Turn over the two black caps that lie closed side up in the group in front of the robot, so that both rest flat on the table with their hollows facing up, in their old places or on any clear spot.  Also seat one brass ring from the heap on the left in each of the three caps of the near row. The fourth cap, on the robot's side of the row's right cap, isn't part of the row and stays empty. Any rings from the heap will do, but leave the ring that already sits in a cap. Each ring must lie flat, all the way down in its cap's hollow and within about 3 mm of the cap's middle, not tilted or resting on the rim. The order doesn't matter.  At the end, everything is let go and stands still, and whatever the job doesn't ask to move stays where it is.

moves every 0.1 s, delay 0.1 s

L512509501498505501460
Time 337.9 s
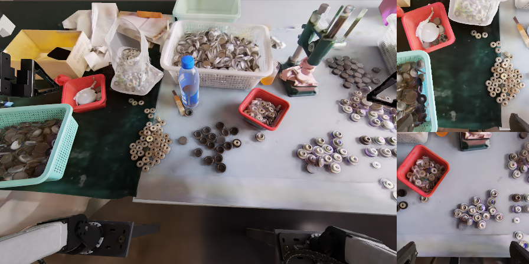C562 R590565301502588548600500497093 L413562310503587549600500494093

L524519502495510503460
L532525503494513504473
L533525504495514504494
L531524505495513505500
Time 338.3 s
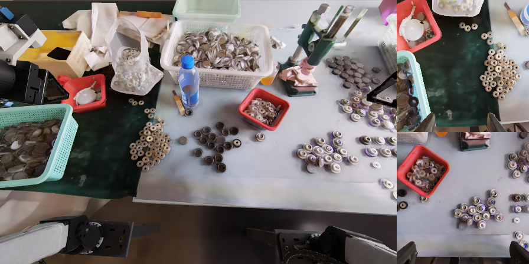C562 R590565301502588548600500497093 L423570310508591541598501480048

L530524506496512505500
L531526507495513505500
L531528507495513505500
L530527508495513505500
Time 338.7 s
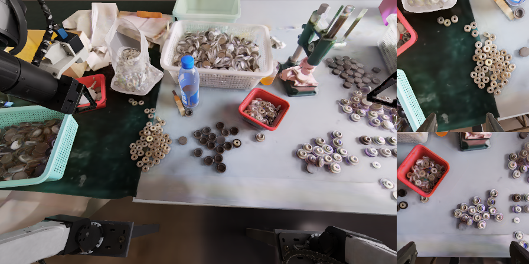C562 R590565301502588548600500497093 L434578310509594533593503464048

L531527507495513505500
L532527507495513504500
L532527506494514504500
L533527506494514505500
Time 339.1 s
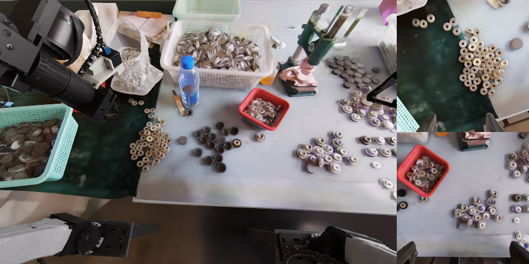C562 R590565301502588548600500497093 L444587312510596525587504450048

L533528505494515505500
L533528504494515505500
L532528504494515505500
L532528504494516505500
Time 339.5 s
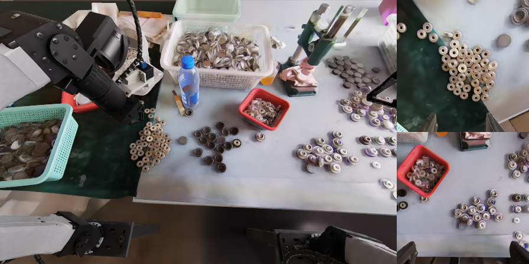C562 R590565301502588548600500497093 L455596313508598516578504437048

L533526504494516504500
L534524506495516504500
L536522507495516503500
L535522506495516503500
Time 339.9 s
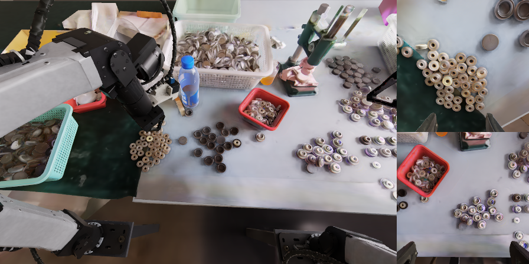C562 R590565301502588548600500497093 L466606313505600507566502425048

L534524505495516503500
L533526503494515503500
L531526503494515503500
L523519502496511502500
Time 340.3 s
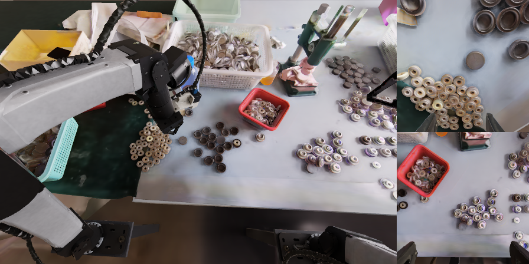C562 R590565301502588548600500497093 L476615315501600501554500416048

L514518500497508501500
L508516499498505500500
L506518499498504500500
L505521497497503501500
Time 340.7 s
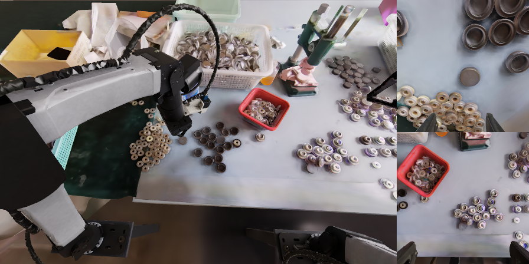C562 R590565301502588548600500497093 L480619316501600501550500413048

L504522495496503501500
L503519495497503501500
L503516495497503501500
L503514494497503501500
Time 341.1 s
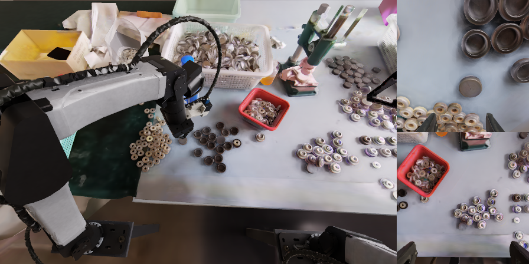C562 R590565301502588548600500497093 L481624316500600500549500413048

L503515494497502501500
L502516494496502501500
L501513494496502501500
L501510494496502501500
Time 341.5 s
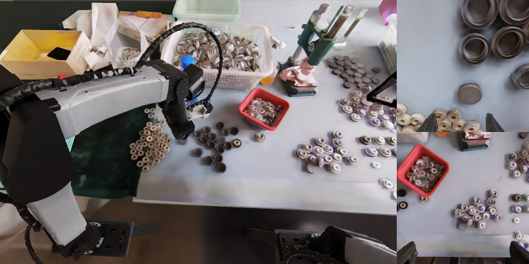C562 R590565301502588548600500496093 L481627317500600500548500412048

L500507493497502501500
L500506493497502501500
L499506493496502501500
L500505493496502501500
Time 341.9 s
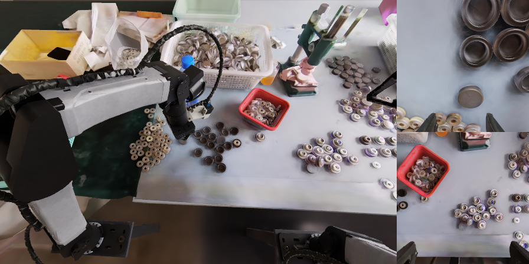C562 R590565301502588548600500496093 L482627317501600500548500412048

L500505493497501501500
L500504495
L500502496
L499501498
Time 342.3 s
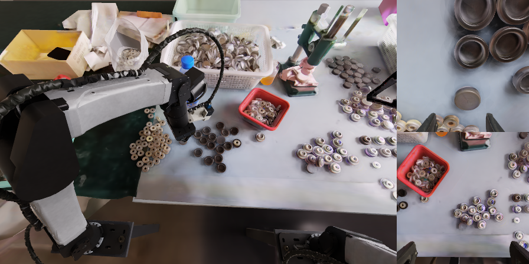C562 R590565301502588548600500496093 L482628316500600499547499412048

L499501498
L499501499
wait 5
L499501496
L498503492
L499508493
